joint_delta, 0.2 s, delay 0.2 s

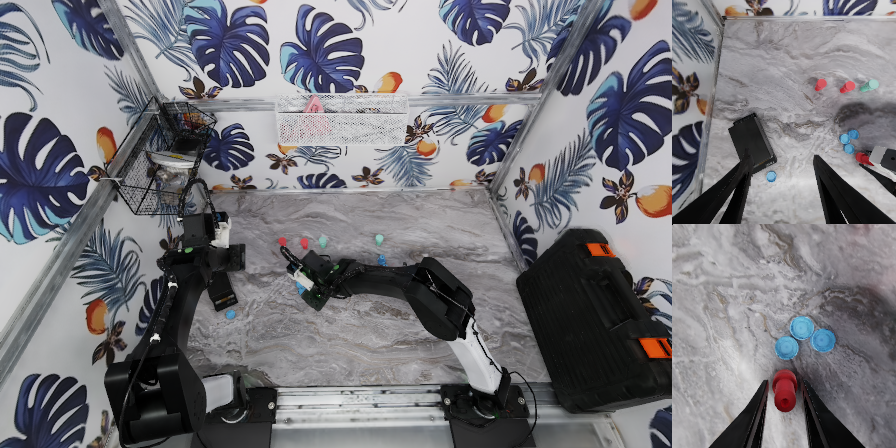R joints 57 127 91 -27 0 -1, 289 125 25, 24 37 -90, 83 -55 0, 35. L joints 8 72 59 -41 5 6, 330 336 186, 58 0 -81, 1 -100 0, 65. Camera -130 45 881, 63 0 -77, -1 -100 -2

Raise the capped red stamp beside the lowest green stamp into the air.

R502512535473503507499 L500500500500500500501
